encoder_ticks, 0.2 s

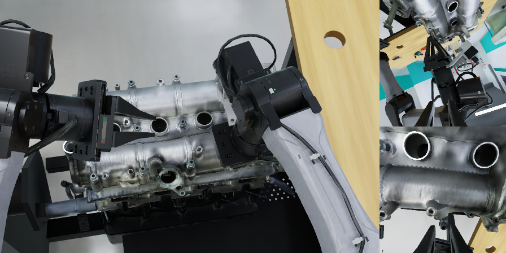R joints 23 102 109 -89 0 6, 318 -96 223, 11 5 -99, 28 -96 -2, 20. L joints -8 92 113 -83 56 -94, 299 51 371, 15 -85 -51, 91 -8 40, 19. Camera 0 2 987, 44 -2 -90, -1 -100 1
2305,3210,3293,1032,2051,2122,20,1963,3096,3329,1107,2682,973,19

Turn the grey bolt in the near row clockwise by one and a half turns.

2308,3204,3288,1037,2057,1854,20,1963,3096,3329,1107,2682,973,20
